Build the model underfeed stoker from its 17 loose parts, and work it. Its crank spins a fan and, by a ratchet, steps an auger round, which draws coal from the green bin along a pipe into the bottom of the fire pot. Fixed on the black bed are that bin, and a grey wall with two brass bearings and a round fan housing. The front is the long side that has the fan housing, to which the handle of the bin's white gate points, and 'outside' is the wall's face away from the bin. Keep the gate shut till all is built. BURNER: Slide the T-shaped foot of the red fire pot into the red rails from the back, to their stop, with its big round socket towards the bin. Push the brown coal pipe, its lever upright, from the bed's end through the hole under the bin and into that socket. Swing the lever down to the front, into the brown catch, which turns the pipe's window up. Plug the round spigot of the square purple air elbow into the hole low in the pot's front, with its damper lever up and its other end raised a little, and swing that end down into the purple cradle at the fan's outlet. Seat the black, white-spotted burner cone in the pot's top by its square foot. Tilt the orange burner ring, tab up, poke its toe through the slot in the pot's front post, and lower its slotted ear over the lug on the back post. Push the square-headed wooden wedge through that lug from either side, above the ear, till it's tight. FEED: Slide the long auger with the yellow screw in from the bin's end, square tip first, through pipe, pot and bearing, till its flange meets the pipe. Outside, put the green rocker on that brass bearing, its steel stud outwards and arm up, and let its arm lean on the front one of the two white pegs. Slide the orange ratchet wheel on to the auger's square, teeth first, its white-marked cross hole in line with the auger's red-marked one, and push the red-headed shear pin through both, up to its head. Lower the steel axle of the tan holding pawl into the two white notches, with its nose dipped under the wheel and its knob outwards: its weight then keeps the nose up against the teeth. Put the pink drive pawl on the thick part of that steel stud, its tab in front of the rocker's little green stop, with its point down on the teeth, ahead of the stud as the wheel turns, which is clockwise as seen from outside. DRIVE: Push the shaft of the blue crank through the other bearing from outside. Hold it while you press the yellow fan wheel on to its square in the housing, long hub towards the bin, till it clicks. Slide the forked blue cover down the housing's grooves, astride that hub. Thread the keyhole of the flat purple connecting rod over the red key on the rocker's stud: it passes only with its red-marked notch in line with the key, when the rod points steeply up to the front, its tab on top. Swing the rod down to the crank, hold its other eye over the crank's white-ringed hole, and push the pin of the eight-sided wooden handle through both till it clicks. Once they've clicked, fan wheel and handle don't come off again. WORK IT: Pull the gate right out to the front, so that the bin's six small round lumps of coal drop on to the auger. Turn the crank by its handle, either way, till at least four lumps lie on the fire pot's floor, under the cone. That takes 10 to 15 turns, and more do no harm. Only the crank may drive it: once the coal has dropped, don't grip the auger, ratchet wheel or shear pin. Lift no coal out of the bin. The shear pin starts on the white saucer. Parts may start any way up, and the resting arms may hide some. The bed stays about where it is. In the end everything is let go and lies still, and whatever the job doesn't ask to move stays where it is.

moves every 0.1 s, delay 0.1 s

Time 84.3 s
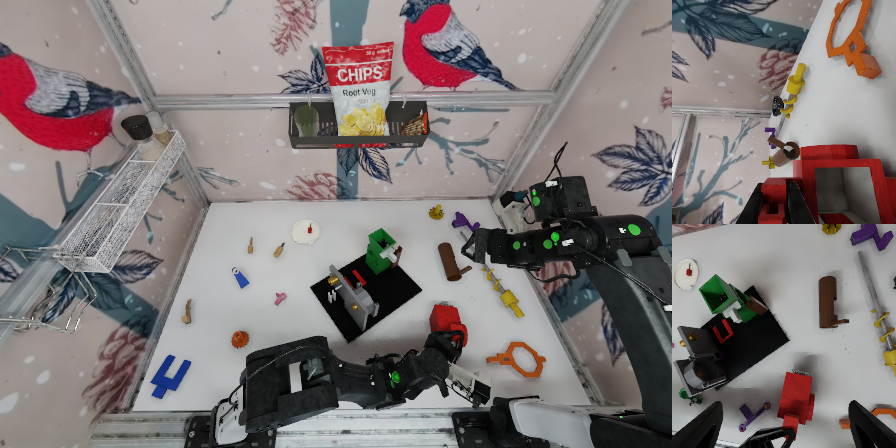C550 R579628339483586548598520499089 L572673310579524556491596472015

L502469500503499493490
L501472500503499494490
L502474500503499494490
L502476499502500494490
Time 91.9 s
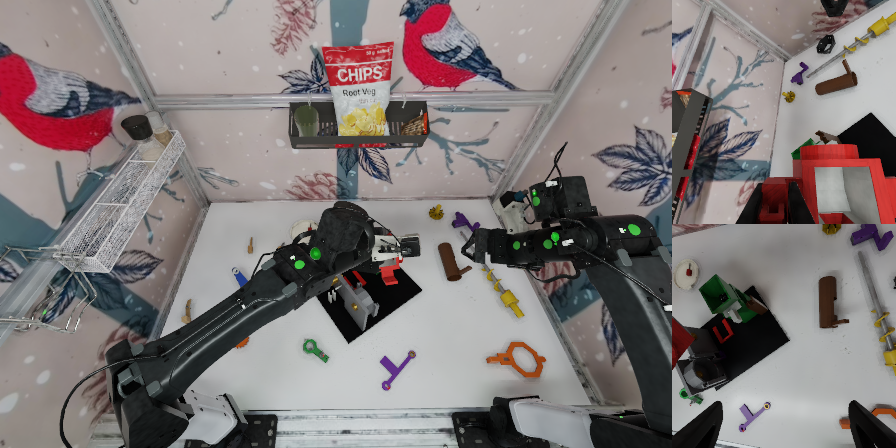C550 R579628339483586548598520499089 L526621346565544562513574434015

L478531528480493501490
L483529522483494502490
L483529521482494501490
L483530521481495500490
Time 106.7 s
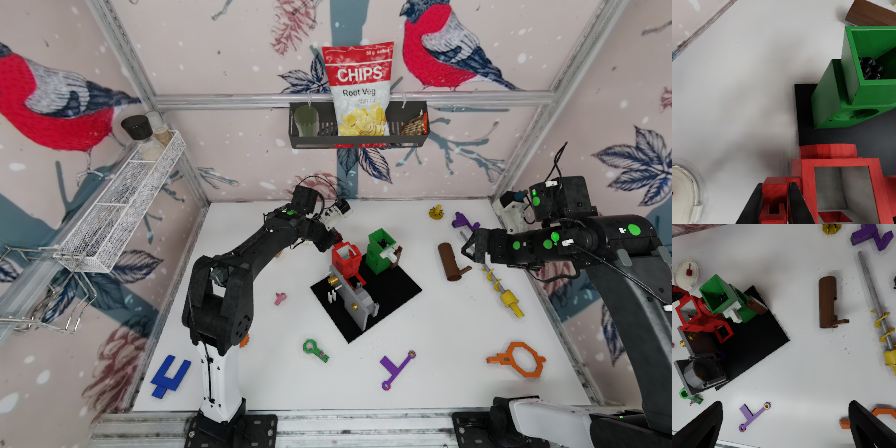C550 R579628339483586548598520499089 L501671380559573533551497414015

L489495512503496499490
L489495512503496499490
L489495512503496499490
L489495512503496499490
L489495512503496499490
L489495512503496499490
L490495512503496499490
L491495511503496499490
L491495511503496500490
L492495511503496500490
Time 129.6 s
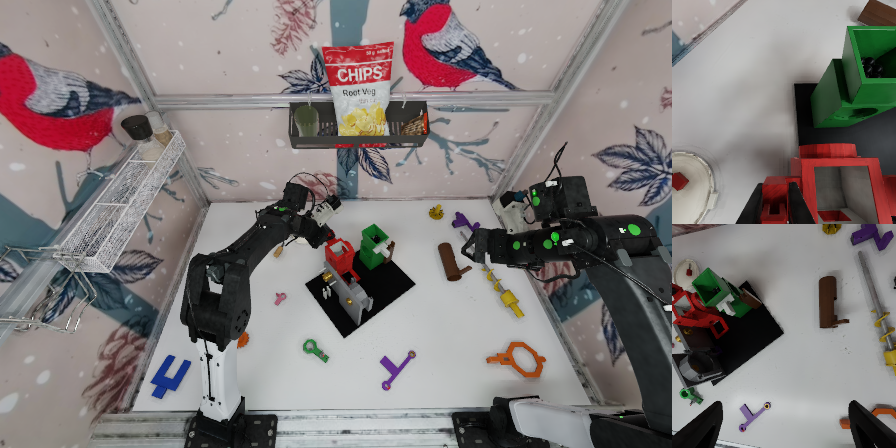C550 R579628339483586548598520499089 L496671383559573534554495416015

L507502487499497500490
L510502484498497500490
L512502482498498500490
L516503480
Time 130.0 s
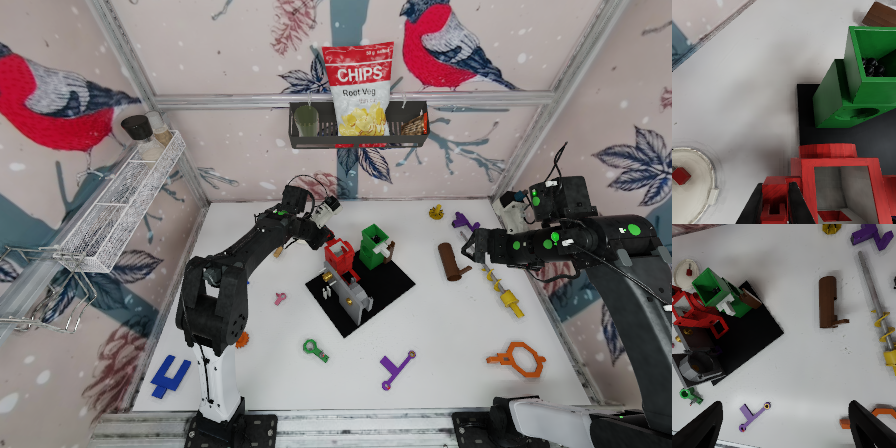C550 R579628339483586548598520499089 L495670383557572539559497419015

L518503478497502501490
L521503476497504501490
L522503476497506501490
L525503474497507501490
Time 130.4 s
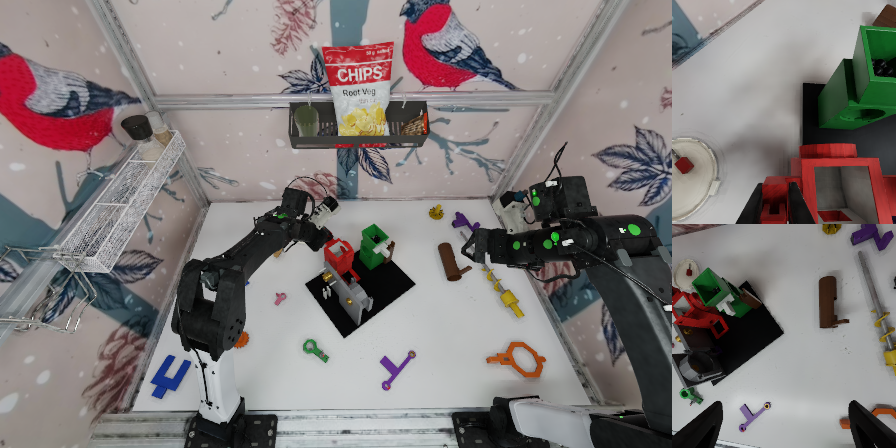C550 R579628339483586548598520499089 L494671382555572541563497422015

L526503472497508500490
L526503471497508500490
L527503470497509500490
L529504470496509500490
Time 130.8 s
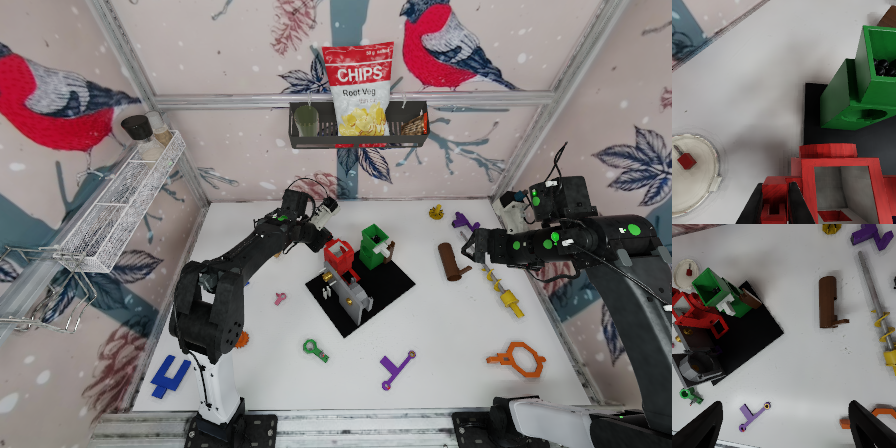C550 R579628339483586548598520499089 L494670382554572543565498424015

L528504470496510500490
L528505471495510499490
L528505471495510499490
L528505471495511499490
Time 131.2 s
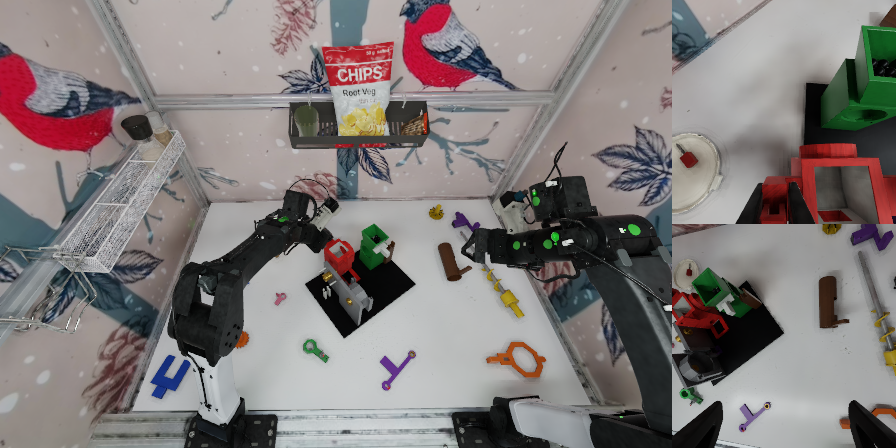C550 R579628339483586548598520499089 L494670381553572545565499424015

L528505472495511499490
L528505472495511499490
L528505472495511499490
L528505472495511499490
L528505472495511499490
L528505472495511499490
L527505472495511498490
L524506474494510497490
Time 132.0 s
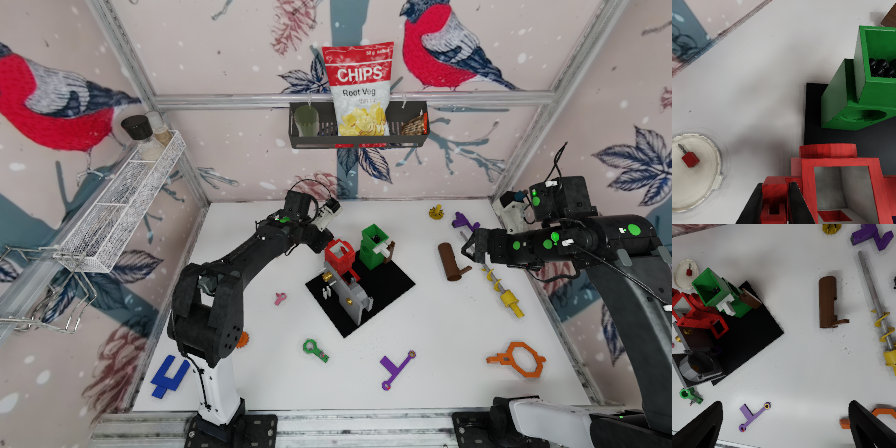C550 R579628339483586548598520499089 L495670381551573546565503424015

L522507475493510496490
L522508476492510496490
L522508476492510496490
L522508476492510496490
L522508476492510496490
L522508476492510496490
L521508476492510496490
L521508476492510496490
L521508476492510496490
L522508476492510496490
L521508476492510496490
L500500500500500500490
hold
hold
hold
hold
L501500500
L500500500
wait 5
L500501501
L500501501499502499490
L500503502498503499490
L500504504497505498490
L500505505496507498490
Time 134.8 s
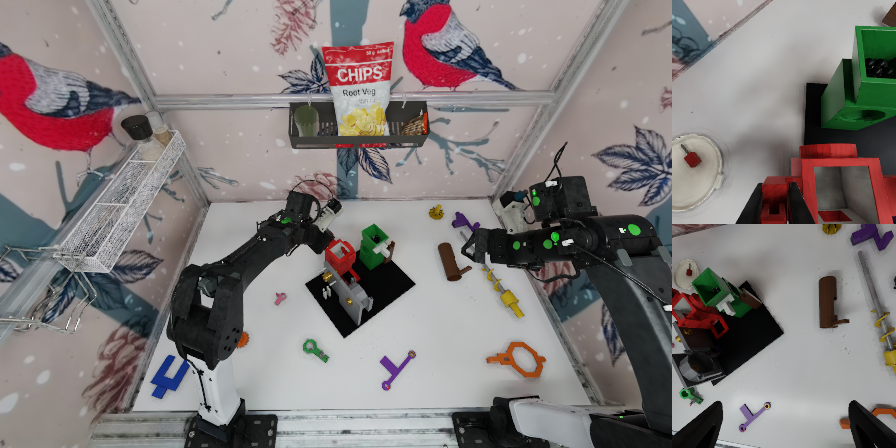C550 R579628339483586548598520498089 L495669381550573547565504424015

L500506506495508497490
L498507506495507497490
L497507505495505497490
L497506505496503497490
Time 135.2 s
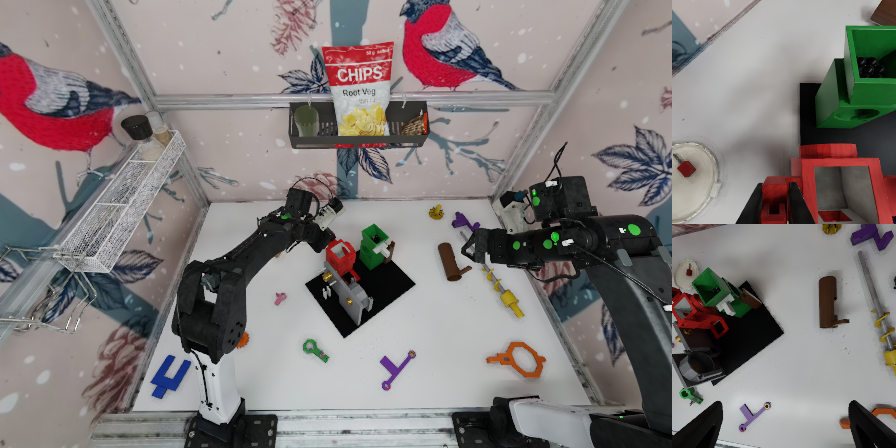C550 R579628339483586548598520498089 L497670381554573541559501419015

L497505504497502498490
L496505505497501498490
L494505506
L494504507
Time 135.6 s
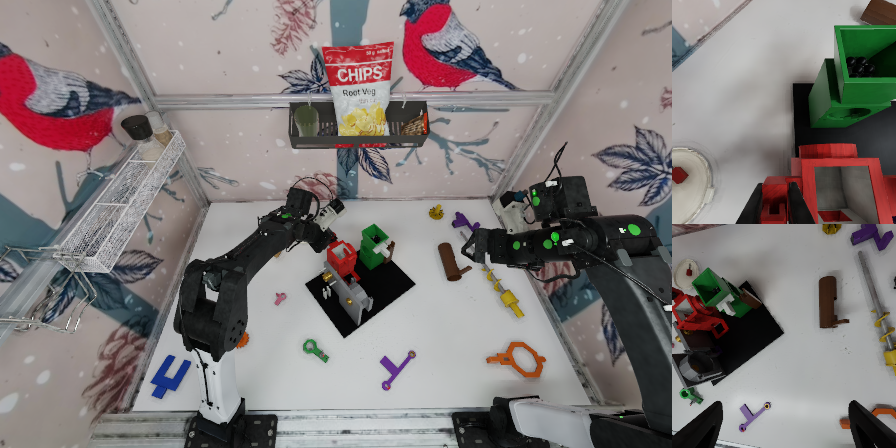C550 R579628339483586548598520498089 L498670380556573538557500418015

L494504507
L493504507
L493504507
L493504507
L493504507
L493504507
L493504507
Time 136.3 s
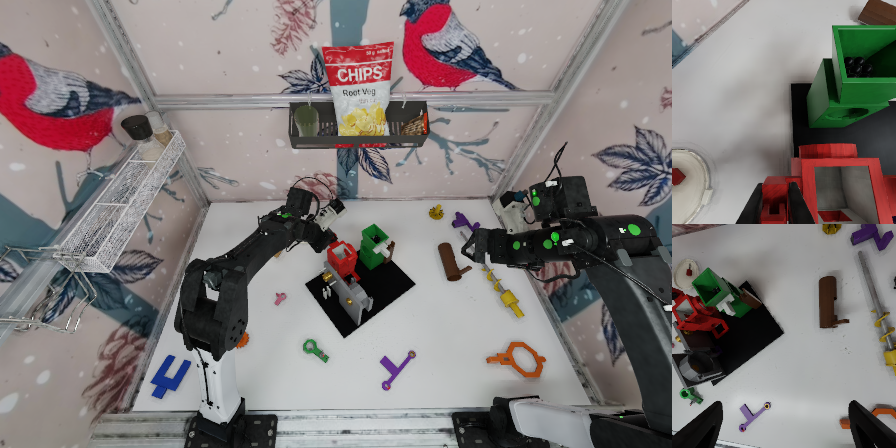C550 R579628339483586548598520498089 L498670380557573537556498417015

L493503507
L494502506
L494502506
L494502506
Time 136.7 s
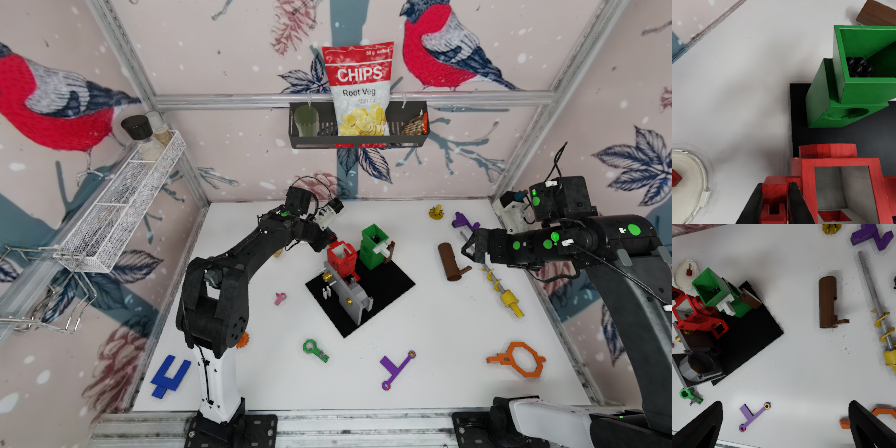C550 R579628339483586548598520498089 L498671381558573536556496417015

L494502506
L494502505
L494502505
L494502505
L494502505
L494502505
L494502505
L495502505
L495502505
L495502505
L495502505
L495502505
L495502505
L495502505
L495502505
L495502504
L495502504
L495501504
L498501502
L500500500500500500490
hold
L500500500500500500530
L500500501500500500530
L500500500500500500524
L509502495
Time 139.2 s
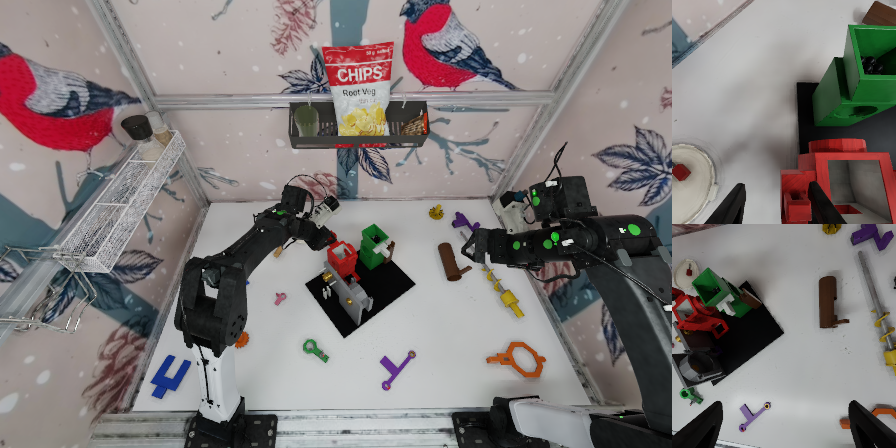C550 R579628339483586548598520498089 L494670383558573537558496419044

L514502493500503501500
L513502494
L513502494
L513503494
L513502494
L513502494
L513503494
L513502494
L513503494
L513502494
L513502494
L513503494
L513503494
L513502494
L513503494
L512496487501503502500
L512489481501504502500
L505486476500504503500
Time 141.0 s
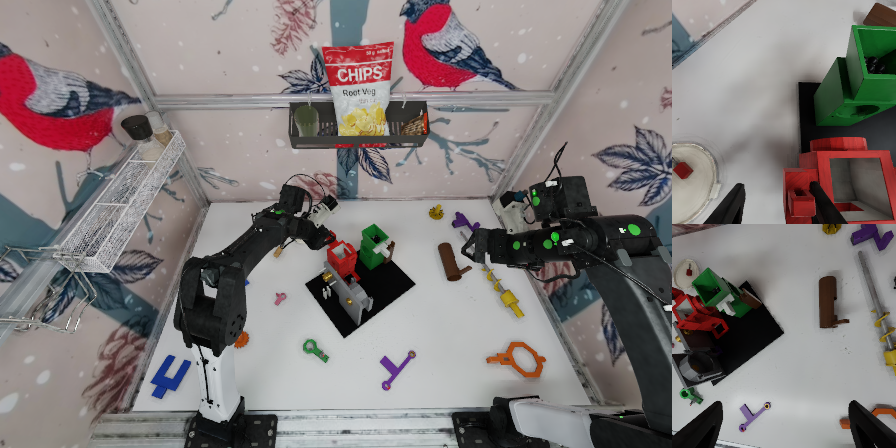C550 R579628339483586548598520498089 L494670382558573537558495419044

L499483471500504503500
L495477470500504503500
L492475471500503502500
L495478475501504502500
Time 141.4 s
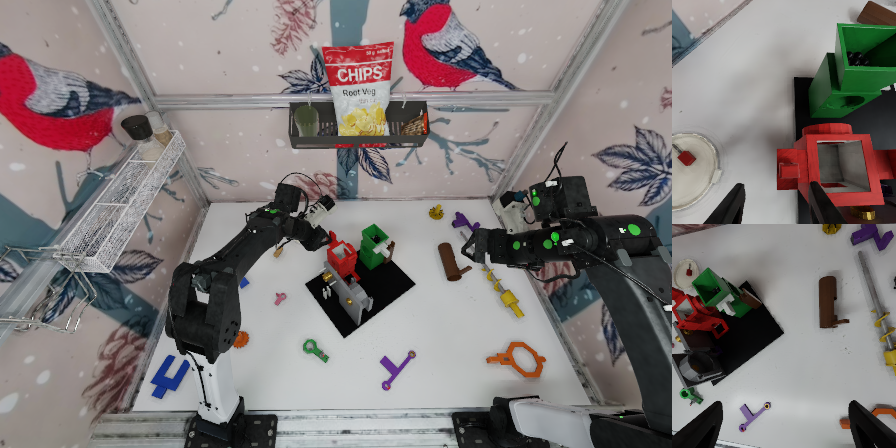C550 R579628339483586548598520498089 L491666379557573536558495419044

L500483477500504501500
L506490480500505501500
L509495482500505501500
L510496487500504501500
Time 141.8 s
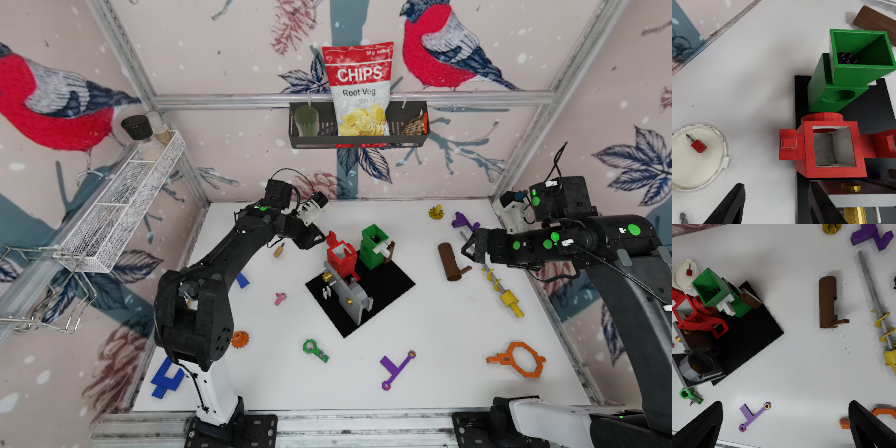C550 R579628339483586548598520498089 L488662377557573537558495419044

L509497491501503501500
L509497494501503500500
L509497497
L510497497501503500500
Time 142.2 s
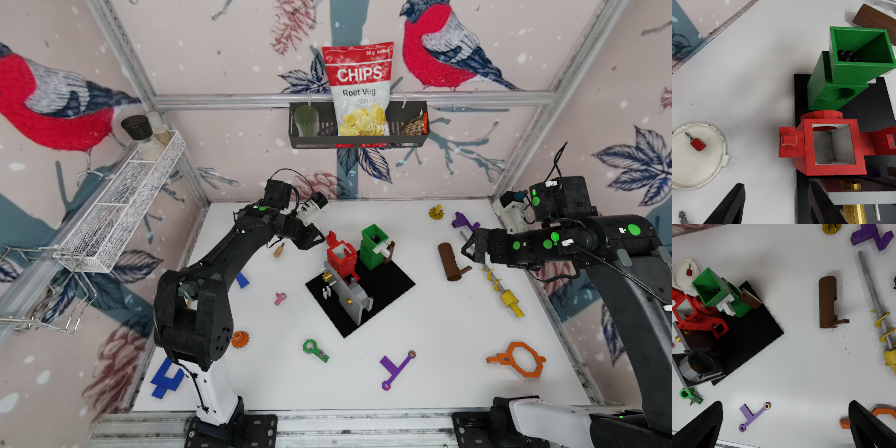C550 R579628339483586548598520498089 L487662377557574536558495419044

L511498496501503500500
L512501495501503501500
L512502494500503501500
L512502494500503501500
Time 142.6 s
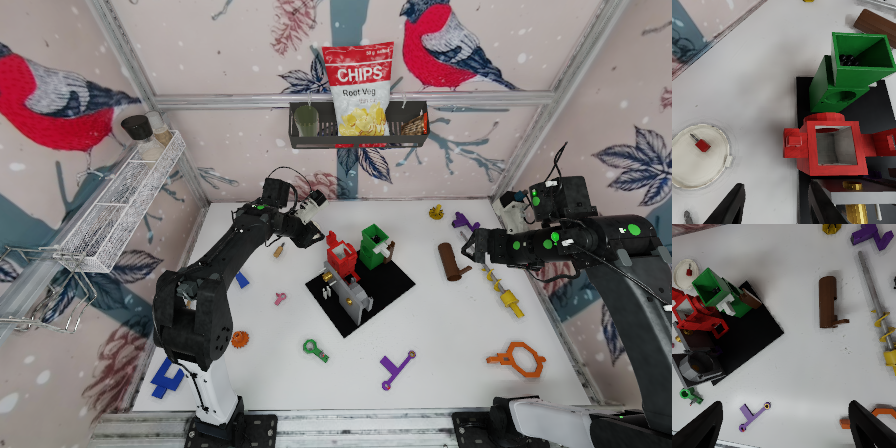C550 R579628339483586548598520498089 L486660377558573537558495419044

L512502494500503501500
L512502494500503501500
L512502494500503501500
L511502494500503501500
L509502495
L507502496
L504502497
L503502498
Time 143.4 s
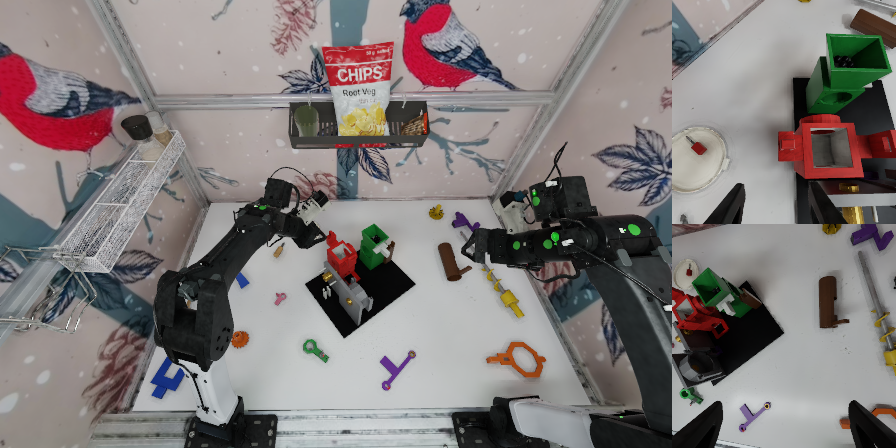C550 R579628339483586548598520498089 L488660377558573537557495418044

L503502498
L503502498
L503502497
L503502498
L503502498
L503502498
L503502498
L503502498
L502502498
L500502499
L499502500
L499502500
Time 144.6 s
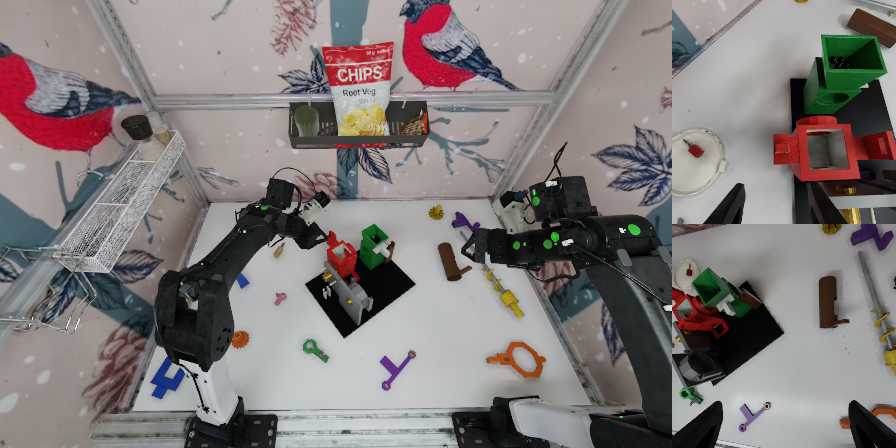C550 R579628339483586548598520498089 L489660376558573536556496418044

L499502500
L499502500
L499502500
L499502500
L499502500
L499502500
L499502499
L490507498496500500500
L482511497493499499500
L469510497489499497490
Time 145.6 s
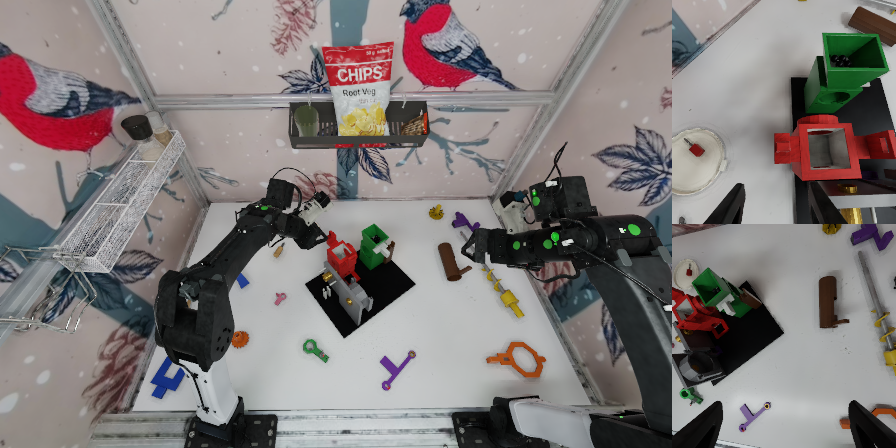C550 R579628339483586548598520498089 L488661376558574536556496418044

L458506499486497494490
L458499500487497492494
L466500502486500489491
L475505502484504485491
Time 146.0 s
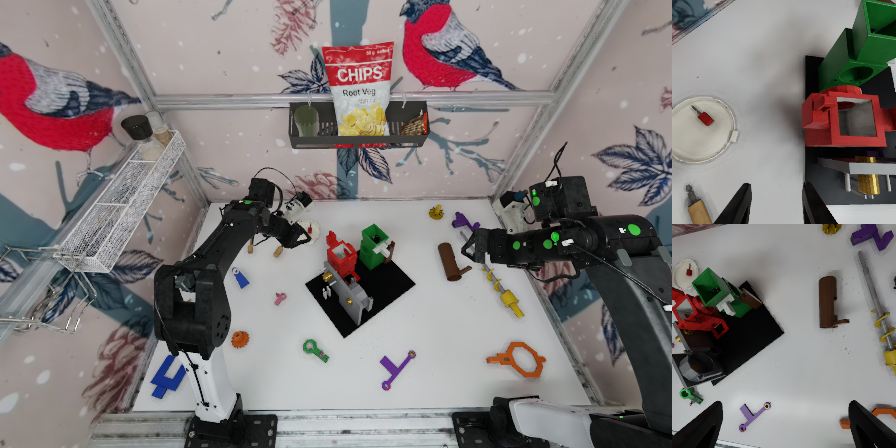C550 R579628339483586548598520498089 L474664378558576529561484423031

L497517501483509484487
L514526496482512483492
L526524490485513484495
L531521489487512484491
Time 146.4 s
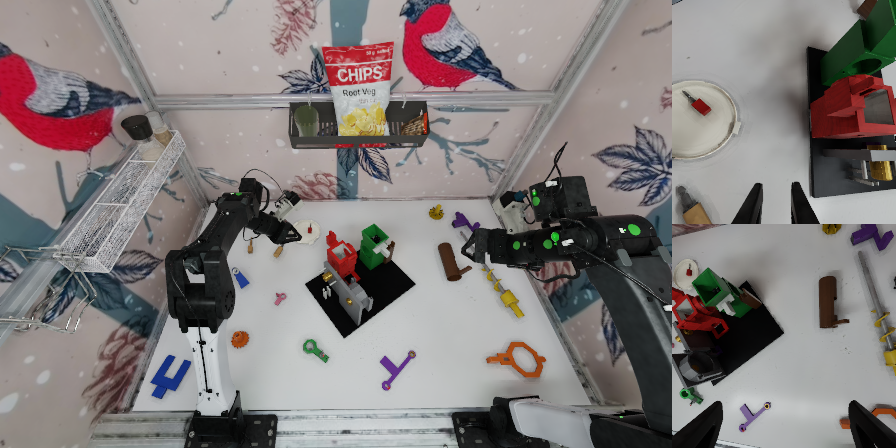C550 R579628339483586548598520498089 L471672382567573516555467423019

L533519490488512483491
L533519493489511483495
L533523493489510483500
L533524491487509483500
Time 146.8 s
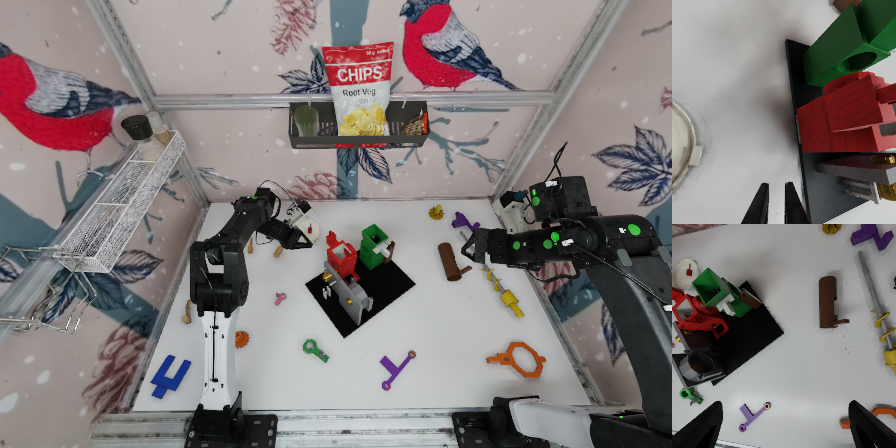C550 R579628339483586548598520498089 L480682381575566501541453422010

L531520491488509483500
L530515494491506485490
L526510493492504487490
L522504495493502489500
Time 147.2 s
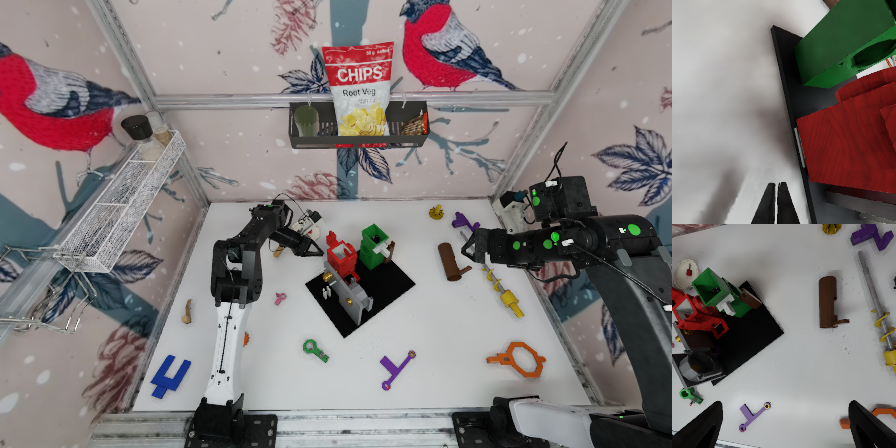C550 R579628339483586548598520498089 L488693380581557488530442424001

L518500498495501490500
L515491498497500492500
L513482496499499493500
L510481496499499494500
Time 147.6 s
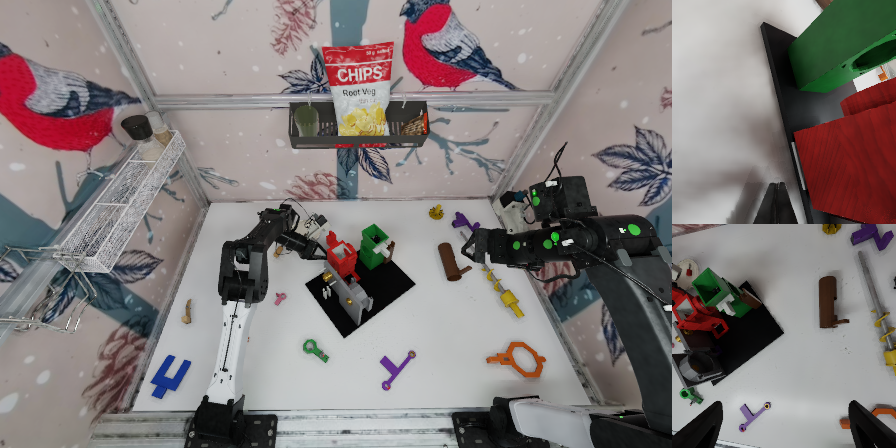C550 R579628339483586548598520498089 L493696379583553485525439425000

L507480496499499494500
L503476502501498495500
L500478503501498496500
L498480504501498496500
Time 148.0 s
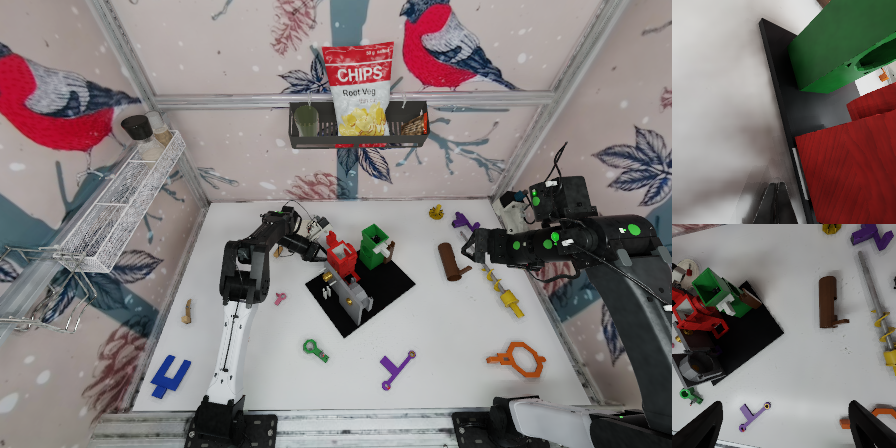C550 R579628339483586548598520498089 L495698379584552485525439425000

L498480503500499496500
L499480502500499496500
L500480501500499496500
L500483499499499496500
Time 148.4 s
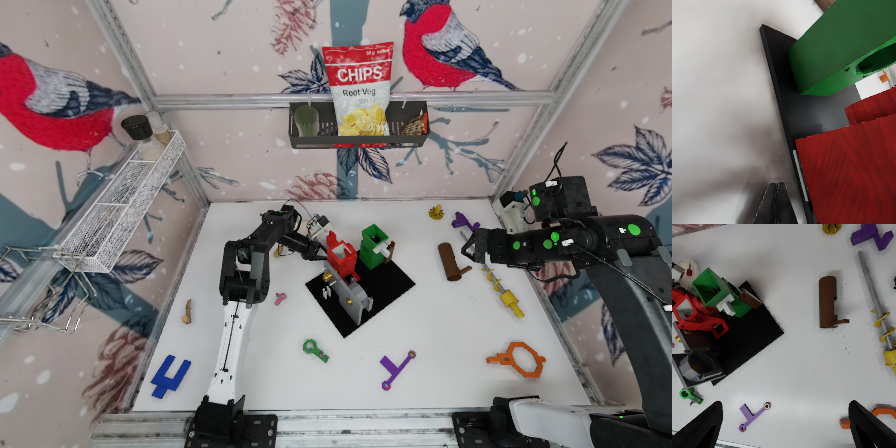C550 R579628339483586548598520498089 L495697379584552485525440424000

L500483499499499496500
L500483499499499496500
L500483499499499496500
L500483499499499496500
L500484499499499497500
L500485499
L499487500
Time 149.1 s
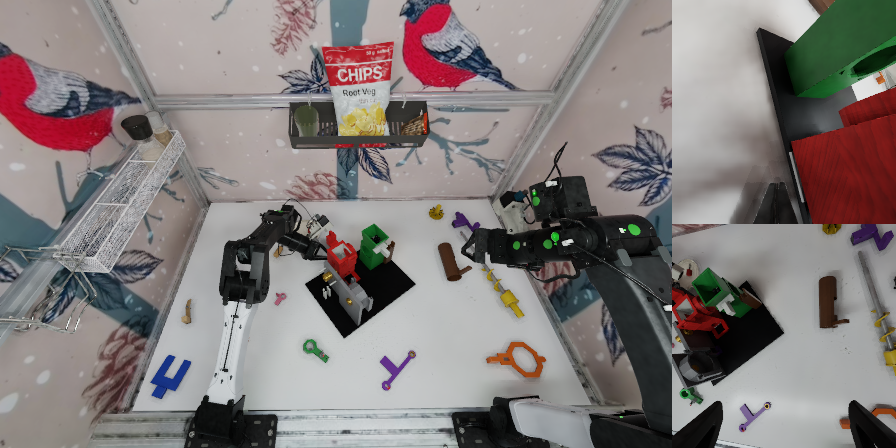C550 R579628339483586548598520498089 L495696379585551485524439424000

L499489500
L499491500
L499491500
L499491500
L499492500
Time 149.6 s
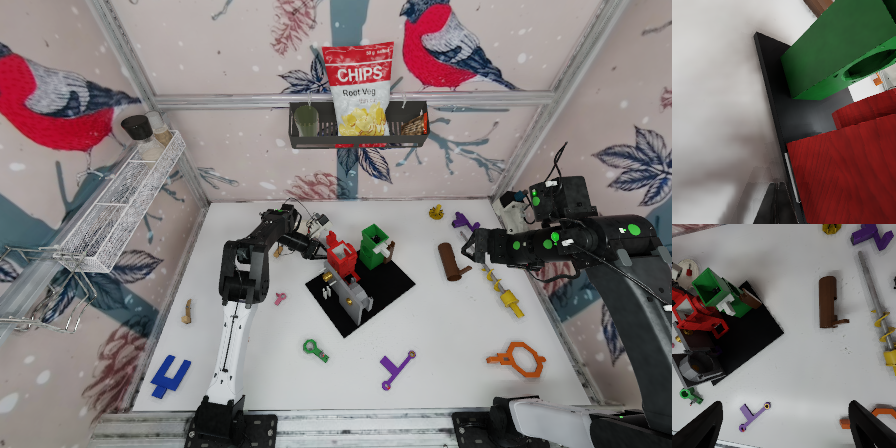C550 R579628339483586548598520498089 L495694379585551485523438425000

L499493500
L499494500
L498495500
L498495500
L498495500
L499495500
L498495500
L498496500
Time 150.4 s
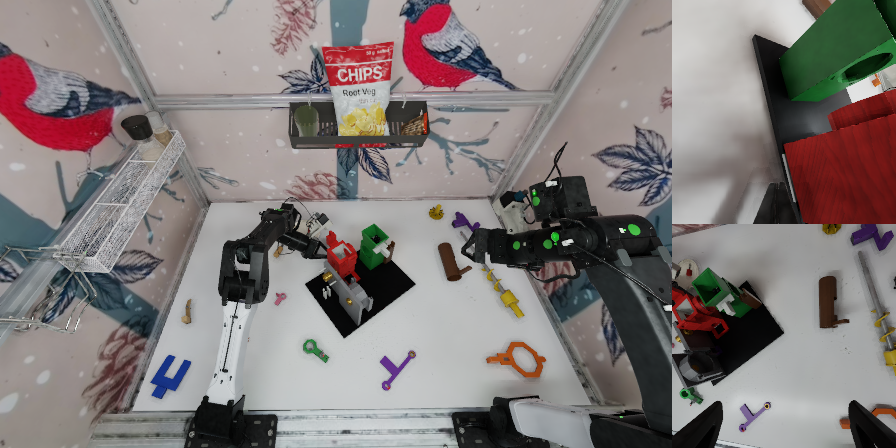C550 R579628339483586548598520498089 L495694379585550485523438425000

L498496500
L498497500
L499497500
L499497500
L499497500
L499497500
L499497500
L499498500
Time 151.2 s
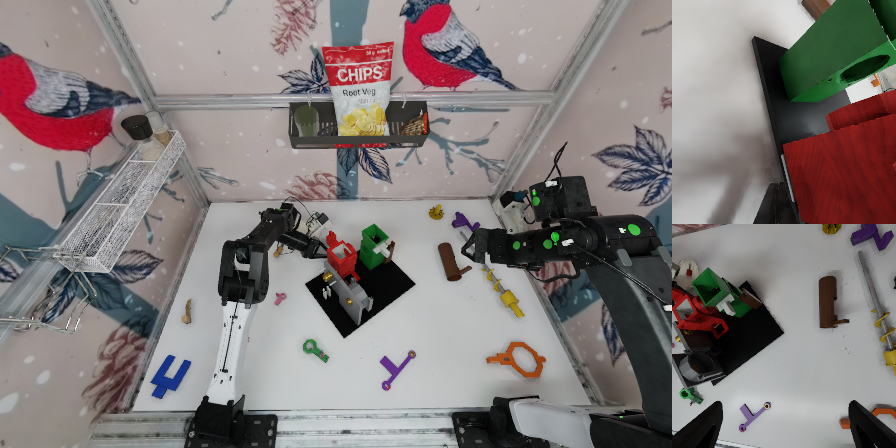C550 R579628339483586548598520498089 L495693379585550485523438425000

hold
hold
hold
hold
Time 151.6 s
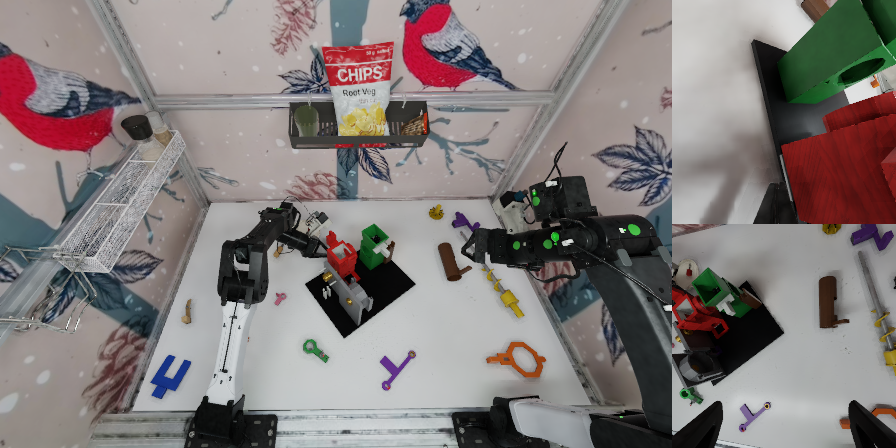C550 R579628339483586548598520498089 L495693379585550486523438425000

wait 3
L501500498
L502501497
L504501494
L506500494502501500500
L509500493
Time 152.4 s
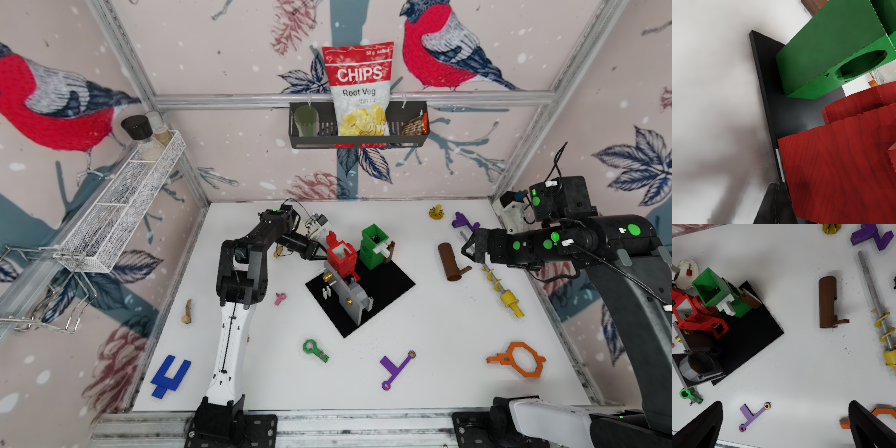C550 R579628339483586548598520498089 L495693377585550485524436427000

L511499494503502500500
L512500494503501500500
L514500493503502500500
L515500492503502500500
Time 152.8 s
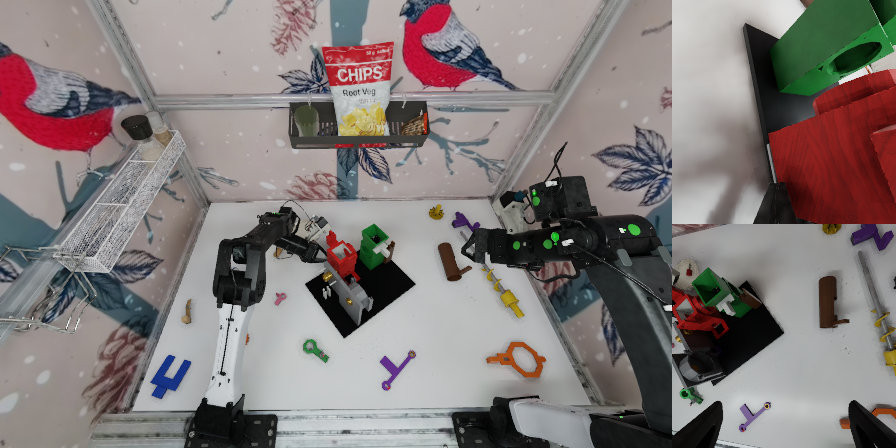C550 R579628339483586548598520498089 L495693374585550485525436427000

L515500493504502500500
L515501492503501500500
L516501491
L517502489500502500500
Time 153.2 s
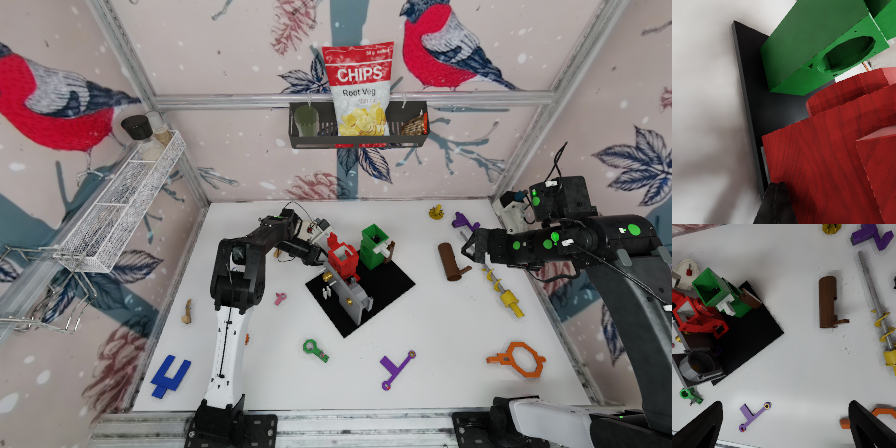C550 R579628339483586548598520498089 L497693372586550486525437426000

L518502488499503500500
L515502491499503500500
L513502492499503500500
L512501492498503499500
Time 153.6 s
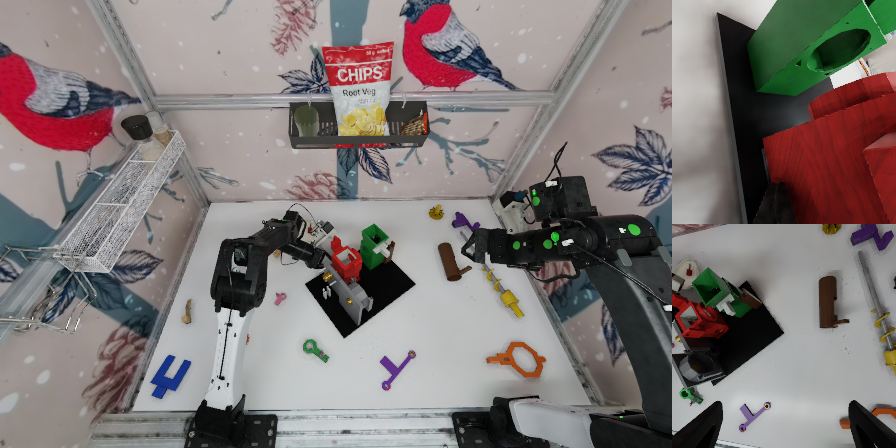C550 R579628339483586548598520498089 L500693369585550484524436427000

L512501491498503499500
L512500489497503499500
L512501489497503499500
L511501490497503499500
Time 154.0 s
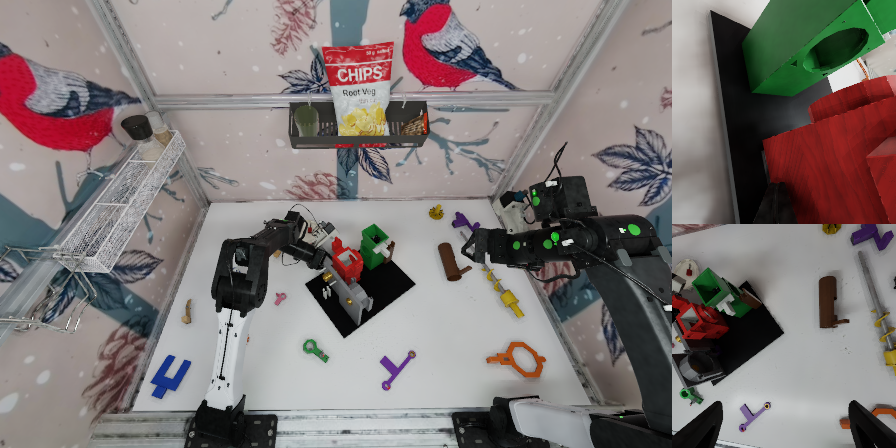C550 R579628339483586548598520498089 L501693368585549484523435427000

L510501490498503499500
L510501491498503499500
L510501491498503499500
L510501490497503499500
L510501490497503499500
L510501490497503499500
L510501491497503499500
L510501491497503499500
L510501491497503499500
L510501491497503499500
L510501491497503499500
L510501491498503499500
L509501491498503499500
L509501491497503499500
L509501491498503499500
L509501491498502499500
L509501491498502499500
L509501491497502499500
L509502491497502499500
L509501491497502499500
L509501491497502499500
L509500488495503499500
L510499485493503498500
L512499481492503498500
L515498477491504497500
L517498474490504497500
L519498470488505497500
L519498469488505497500
L519498469488504497500
L519498469489504497500
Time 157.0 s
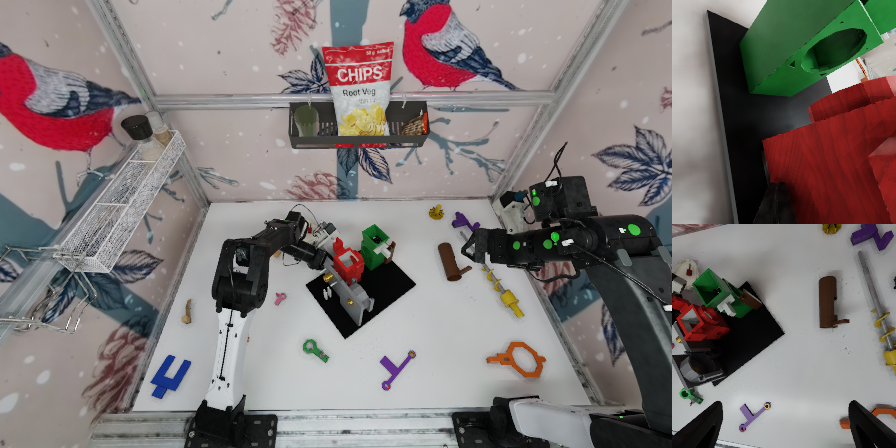C550 R579628339483586548598520498089 L501693368585549483523435427000

L519498470489504497500
L518498472490504497500
L517498474490503497500
L516498475491503497500
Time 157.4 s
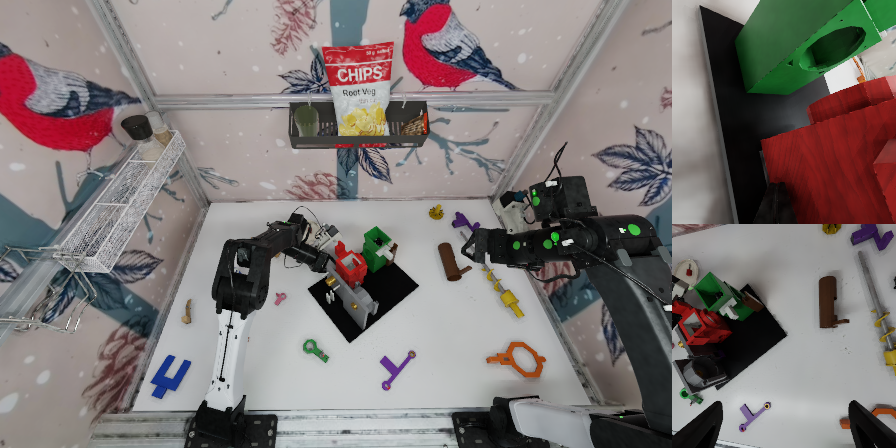C550 R579628339483586548598520498089 L503692365585549481522434428000

L516498475491503497500
L517498475491503497500
L517498475491504497500
L517498475492504497500
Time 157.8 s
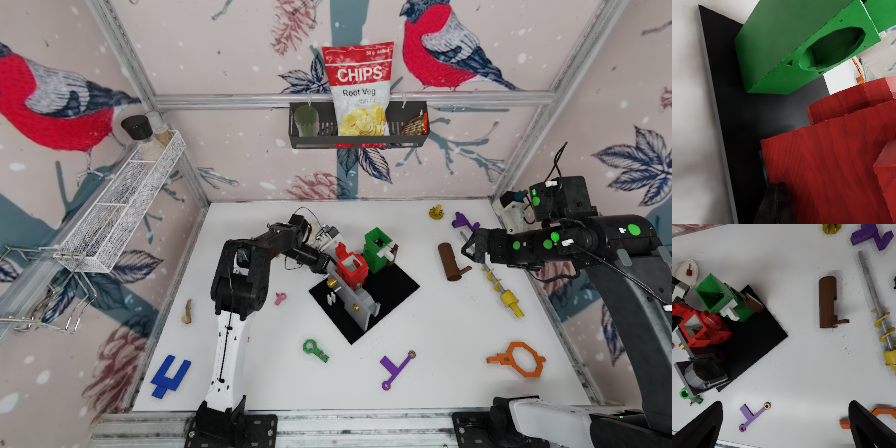C550 R579628339483586548598520498089 L503692364585549481522433429000

L517498475492504497500
L516498476492504497500
L516498476492504497500
L516498477492504497500
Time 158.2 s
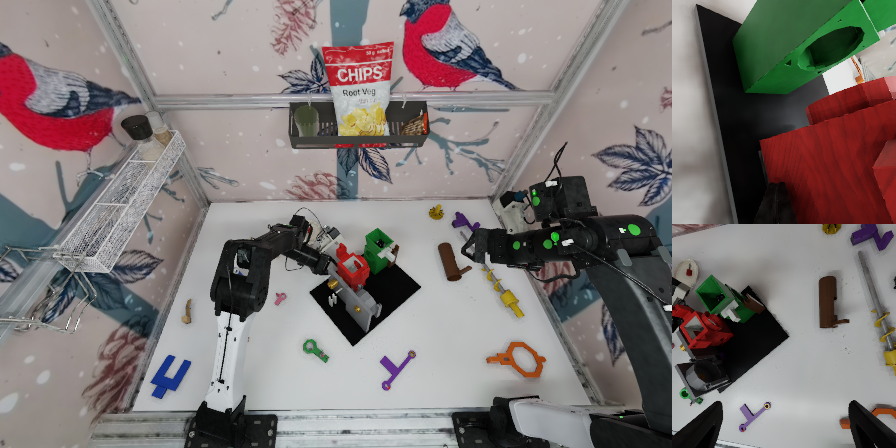C550 R579628339483586548598520498089 L504692363585549481522433429000

L515498478492503497500
L515498478492503497500
L515499479492504497500
L514499481493504497500
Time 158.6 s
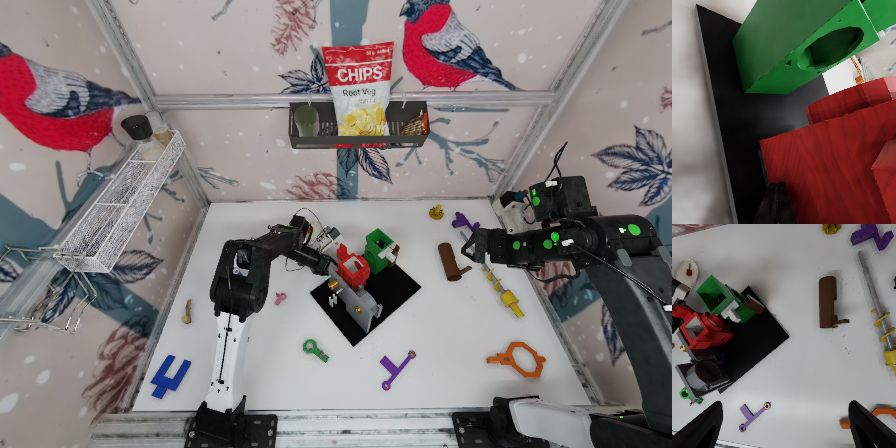C550 R579628339483586548598520498089 L504692362585549481523433429000

L512499483493503497500
L510500486495503498500
L509500489496502498500
L508500491497502498500
L507500493498502498500
L505500496499501499500
L504500498
L503501500500501499500
L503501500
L503501500
L503500500
L503501500
L503501500
L503501500
L503501500
L503501500
L503501500
L503502499
L502503499
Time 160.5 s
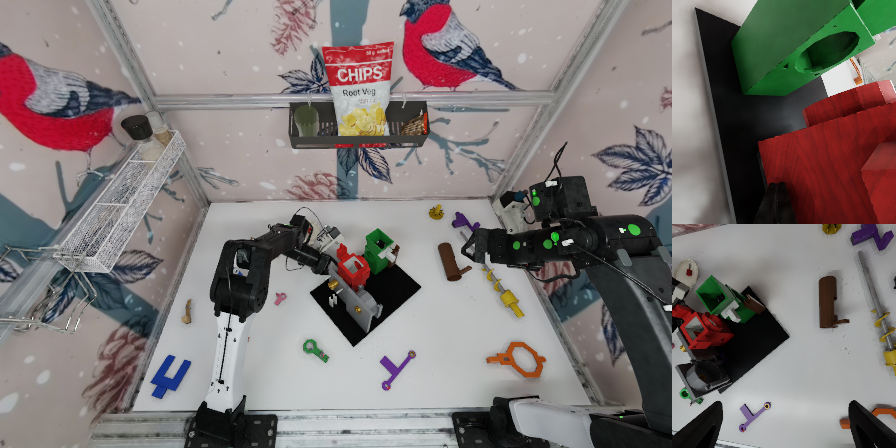C550 R579628339483586548598520498089 L504692363585548481522433429000

L502503499
L502503499
R503504502498503501500 L501510501499501500500
R505508504496506502500 L499517502498501500500
R507514507493511505494 L492504507500499501500
R509519509490514507494 L484491511503498502500
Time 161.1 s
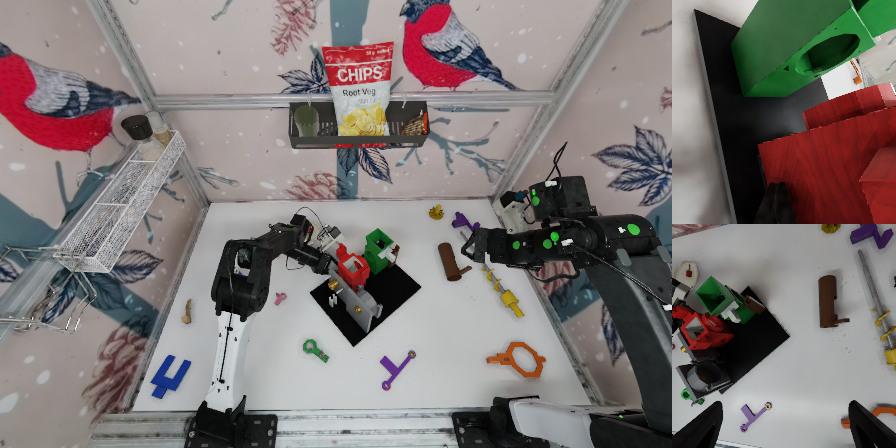C550 R579629339483587547598521496088 L505692363586548480521433429000

R508518508491513506500 L482488511503497503500
R507519508490514507495 L471483506501492507500
R507520508489515508495 L459480501499487512500
R508518507490514507500 L458480499498486513500
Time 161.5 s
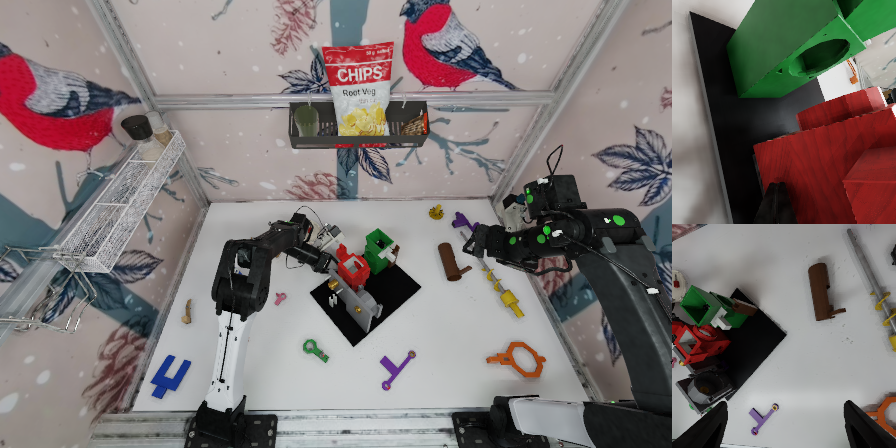C550 R582634341485590542595525481081 L504689362585548479522432430000

R508517507490514507495 L456475500500484515500
R507513506491514507495 L455477501502483517500
R507512507491515507500 L452480499502482519500
R508512508491515507495 L451477498502481519500
